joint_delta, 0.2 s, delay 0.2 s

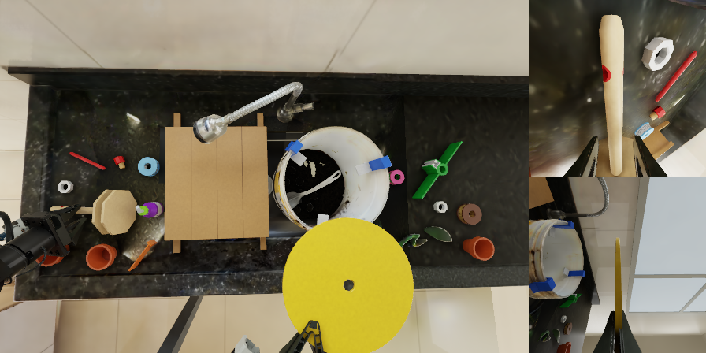R joints 60 63 20 42 75 -90, 260 -106 295, 96 -26 0, 0 0 100, 5. L joints 32 124 76 -22 28 -64, 423 400 50, 50 -25 -83, 87 9 49, 37. Camera 459 -10 692, 8 -7 -99, -1 -100 6

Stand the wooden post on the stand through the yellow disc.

R500500501500500500495 L490522504521491488501
